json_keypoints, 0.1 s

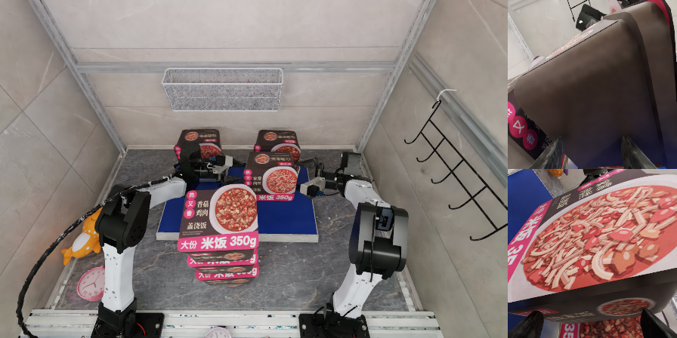R 421 -212 207, 31 94 -15, 47 -1 88, 83. L 436 -29 206, 2 -100 -6, -95 0 -31, 50. Camera -110 -73 875, 64 1 -77, 1 -100 0
{"right": {"points": [384.0, -324.3, 225.8, 396.7, -211.2, 162.0, 445.3, -212.2, 252.6]}, "left": {"points": [434.2, 91.1, 213.1, 403.1, -28.6, 195.2, 469.2, -28.8, 217.0]}}

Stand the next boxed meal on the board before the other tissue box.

{"right": {"points": [389.1, -316.3, 193.1, 399.9, -201.0, 132.5, 442.6, -201.9, 226.6]}, "left": {"points": [426.7, 44.1, 187.1, 389.3, -72.9, 163.9, 453.1, -78.0, 191.7]}}
